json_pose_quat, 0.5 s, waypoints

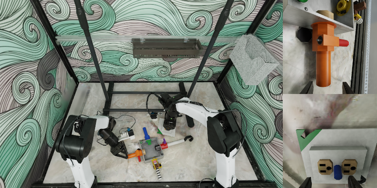R 337 -102 55, -2 0 -100, 97 -26 -2, 46. L 175 150 39, -47 -63 -62, -69 -18 70, 38. Camera -52 74 844, 63 -1 -78, -1 -100 1
{"right": {"position": [0.337, -0.102, 0.055], "rotation": [0.007, -0.793, -0.609, 0.010], "gripper": 0.046}, "left": {"position": [0.175, 0.150, 0.039], "rotation": [0.433, 0.766, -0.473, -0.040], "gripper": 0.038}}

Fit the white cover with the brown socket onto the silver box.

{"right": {"position": [0.341, -0.101, 0.060], "rotation": [0.005, -0.796, -0.605, 0.000], "gripper": 0.088}, "left": {"position": [0.174, 0.139, 0.026], "rotation": [0.443, 0.769, -0.461, -0.033]}}
